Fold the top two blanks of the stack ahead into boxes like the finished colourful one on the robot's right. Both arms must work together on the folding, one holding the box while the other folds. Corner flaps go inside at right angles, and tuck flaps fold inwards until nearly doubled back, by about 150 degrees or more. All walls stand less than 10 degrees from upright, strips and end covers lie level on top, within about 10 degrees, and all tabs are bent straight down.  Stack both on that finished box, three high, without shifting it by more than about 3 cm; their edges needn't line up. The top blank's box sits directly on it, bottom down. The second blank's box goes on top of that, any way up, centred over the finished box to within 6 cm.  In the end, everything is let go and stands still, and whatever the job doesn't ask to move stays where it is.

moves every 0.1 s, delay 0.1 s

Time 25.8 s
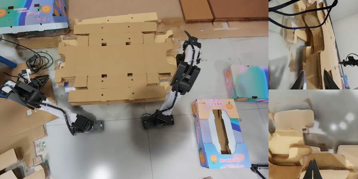C569 R586736380499600504506504400000 L366733359557527578546411497032

R490493505503498502500
R488492505504498503500
R488492505504498503500
R489492505504499503500
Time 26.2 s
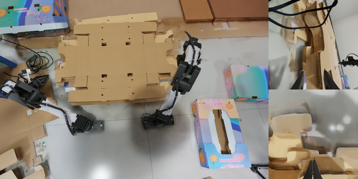C569 R587736379500600503505503400000 L366733359557527578546411497032

R491493503503499503500
R492493503503499502500
R494493502
R496493501
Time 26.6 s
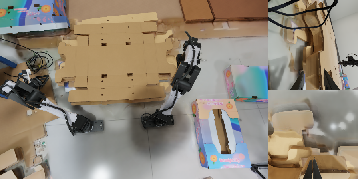C569 R585736380497600505506505400000 L366733359557527578546411497032

R498495500
R500498499
hold
R500502499
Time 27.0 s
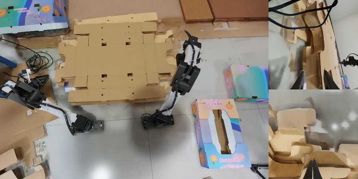C569 R585734381497600507506507400000 L366733359557527578546411497032

R500502498
R500502499
R500502499
R500502499
R500502499
R500502499
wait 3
R498501499
R496501499
R494501499
R494499500
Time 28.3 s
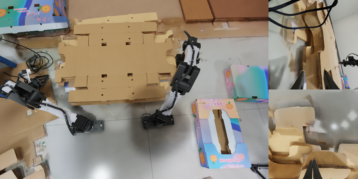C569 R584735380497600506507506400000 L366733359557527578546411497032

R494499500
R495499500
R495499500
R495499500
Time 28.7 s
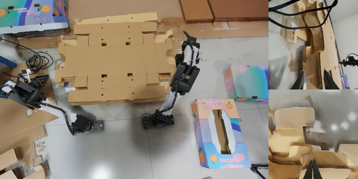C569 R584735380499600506506506400000 L366733359557527578546411497032

R495499500
R495499500
R496499500
R496499500
R497499500
R497499500
R497499500
R497499500
R497499500
R498499500
hold
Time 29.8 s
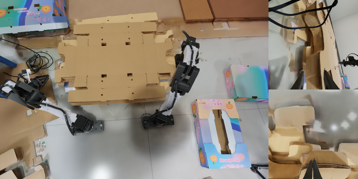C569 R583735380499600506506506400000 L366733359557527578546411497032

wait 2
R497500500
R494500500
R491500500
R489501499
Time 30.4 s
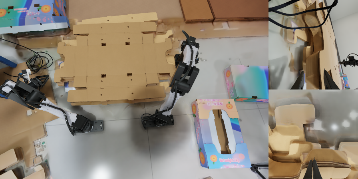C569 R582735380498600507506507400000 L366733359557527578546411497032

R493502499
R494502500
R494502500
R496502500
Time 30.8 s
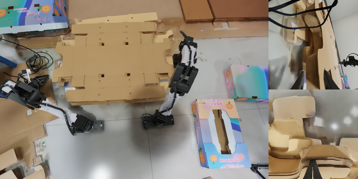C569 R579734380497600507507507400000 L366733359557527578546411497032

R495502500
R495502500
R497502500
hold
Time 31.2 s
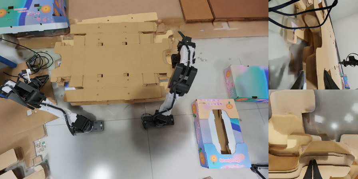C569 R576734379497600506507506400000 L366733359557527578546411497032

R503502501
R503502501
R503502501
R503502501
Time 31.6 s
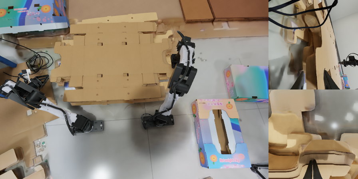C569 R576734379496600506507507400000 L366733359557527578546411497032

R503502501
R503502500
R503502500
R503501500
R502501500
R502501500
R502501500
R502501500
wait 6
R496478501500495499500 L506498504499501499500
R492455501501491498500 L511497509499502497500
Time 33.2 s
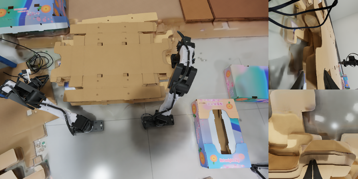C569 R576734380497600506507507400000 L366733359557527578546411497032

R482451505504480496500 L515497512499502497500
R475460508508472495500 L519497515
R469470502507466494500 L520493513
R468473500507464494500 L519483511
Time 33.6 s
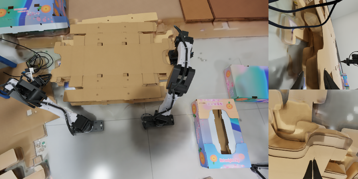C569 R570725382498600508526508404000 L369735362559527576544410497032

R469476498506463494500 L512470507
R469481496505463494500 L509464504
R468484496505463493500 L510467505
R468484496505463493500 L514472507
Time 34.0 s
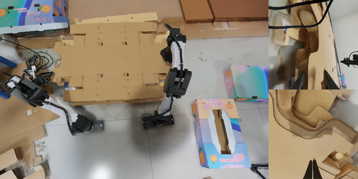C569 R559719383500599514559511420000 L373731364560527576543410499032

R468482497506462493500 L519474510501499499495
R469482497506462494500 L522474510500499497495
R470483497506462494500 L517477507500499496483
R469483497506462494500 L511481503500499496485
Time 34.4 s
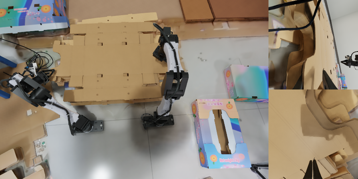C569 R547716383499598519585510449000 L377727367559527576543410499024

R469483498506462494500 L506485501501499498479
R468483498507462494500 L504487501502499500485
R466482500508462494500 L504488500502500501494
R464480501508462494500 L503489500502500501495
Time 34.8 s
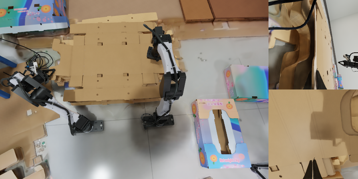C569 R536715383497597522599507485000 L378726368560526576541409500005

R454485504508463495500 L503491500502500501495
R446488510509464496500 L502493500
R435500515509470499500 L502494500
R431513519506477500500 L501496501
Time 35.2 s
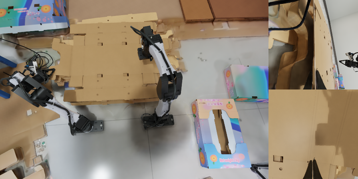C569 R520712385491595529597502523000 L379724367559526576542409499005

R429523518503482500500 L501498501
R429524519503485501500 L501498501
R454522515502490501500 L501498501
R480520512501496501500 L500498501
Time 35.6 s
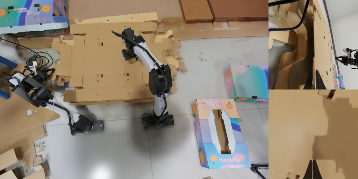C569 R496721391485594531590500544000 L379724367559526576542409498005

R496520509
R502524508
R505533504497500499500
R506537503496500498500
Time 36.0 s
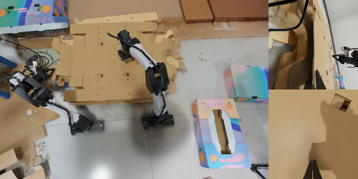C569 R491726395482592534589500546000 L379723368559526576542409498004

R507527501496500498500 L501485500500499507496
R506516499497499499500 L501471500501499515496
R506509499 L509459498499498519496
R506510498497500499500 L513457497497497520496
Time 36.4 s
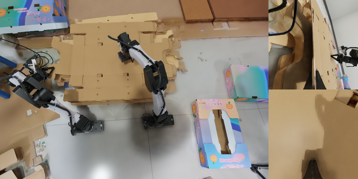C569 R491732396483593534589500546000 L380718368557530577551414496004

R506510498497500499500 L517462496496496519496
R507510498497500499500 L519466496496496518496
R506509498497500499500 L522471497496496516496
R506509498497500499500 L523474497496496515496
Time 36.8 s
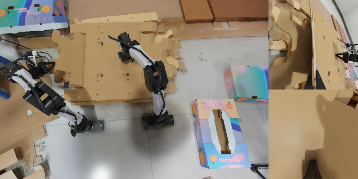C569 R491732396482593533588500547000 L388703368547543577570429496004

R506509498497500498500 L525477497496495513496
R506509498497500498500 L527480498496495513496
R506509498497501498500 L530483498496495512496
R506509498498501498500 L531486499496495511496
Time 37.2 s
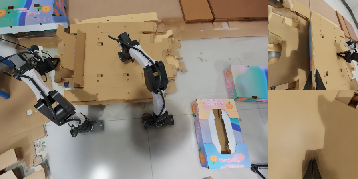C569 R491732396481592533588501547000 L400694368539551577581442497004

R506510499498501498500 L518494499496495506496
R506510498497501498500 L505500498497495502496
R507511499497501498500 L496505499497496500496
R507511499497501498500 L494505500497496500496
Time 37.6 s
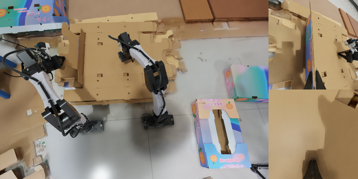C569 R491732396481592533588501547000 L407690368534554577585448499004

R506510499497501498500 L494504500497496500496
R506510499498501498500 L494504500498496500496
R506510499498501497500 L494504500498497500496
R506509499498501497500 L495503500498497501496
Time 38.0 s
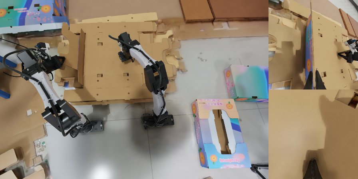C569 R491732396480592533588502547000 L407690367534555577585447500004

R506509499498501497500 L495502500
R506509499498501497500 L496502500
R506509499498501497500 L496501500
R506509499498501497500 L497501500
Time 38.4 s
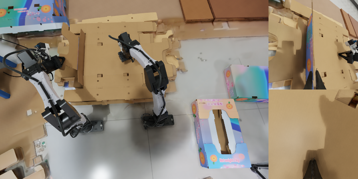C569 R491732396480592533588502547000 L407691367533555577585447502004

R506509499498501497500
R506508499498501497500
R506508499498501497500
R505508499498501497500
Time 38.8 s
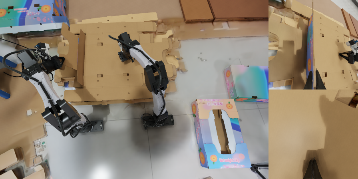C569 R491732396480592533588502547000 L406691367532556577585448503004

R506508499498501497500
R505508499498501497500
R506481495498501497500
R506454491499500497500
R514438483505495491514
R511422483516488490508
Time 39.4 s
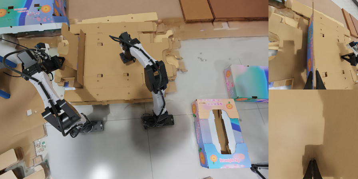C569 R496731391489596524589499546002 L406691367531556576585448503004

R517425474522482487510 L505489503499500501496
R521428468526478484500 L510479505498500503496
R525441463525476481511 L514474509498500505496
R527452463523476479507 L518474513498500505496
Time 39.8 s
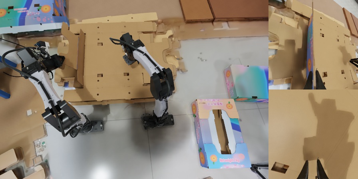C569 R505719382502593536579477557015 L408688368530558575587450504004

R529458463522476477510 L521479515498499504496
R529457464522476477508 L522482516498498502496
R529456464522477477511 L523486516497497501496
R529456464522477477508 L523487517497497500496
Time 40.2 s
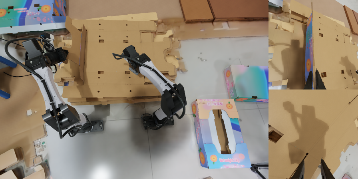C569 R517714369515584552553449567029 L416680372527561574590456504004

R529459462522477477511 L523490519497497500497
R529461461521477477507 L523493520496497500497
R519471450519480480508 L523494520496497500497
R509481440517483483505 L524494520497496500497
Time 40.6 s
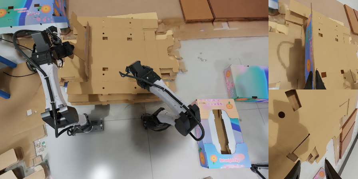C569 R528708355521569569520428566042 L425675377525563573591459505004

R494497435513490491500 L515498515498497499497
R484506440513498502500 L506501510498497499497
R481524461514506515500 L499502507499497499497
R482544476513510523500 L499502506
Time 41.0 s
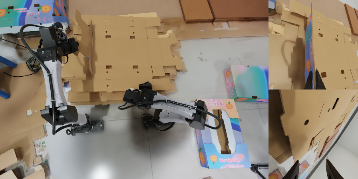C569 R527712333523560577483425564045 L430674379524564573591459506004

R490531487509510523500 L499502506
R493509494506507521500 L499502506
R491494498504504519500 L499502506
R491492498503502514500 L498501505
